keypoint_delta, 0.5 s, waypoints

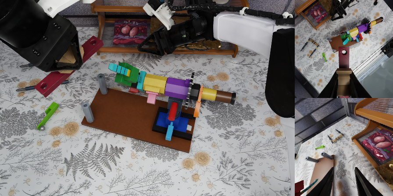R 0 461 530, -85 49 17, 37 33 87, 49. L -117 258 263, 27 91 32, 78 -1 -63, 26. Camera 590, 1 81 59, 100 -1 0

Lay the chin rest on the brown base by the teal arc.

R500500500498498496502501504 L492544562455508517491507478
